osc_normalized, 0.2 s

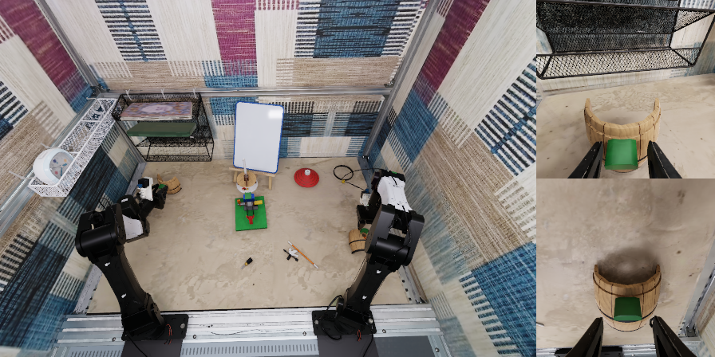R 299 -440 80, -17 2 -99, -9 -100 0, 42. L 514 397 80, 96 -25 -15, -25 -97 -2, 41. Camera -107 -65 902, 62 -1 -78, -2 -100 -1

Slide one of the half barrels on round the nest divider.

[-0.012, -0.001, -0.050, 0.000, 0.000, 0.000, 0.09, 0.014, -0.003, -0.005, 0.000, 0.000, 0.000, 0.10]
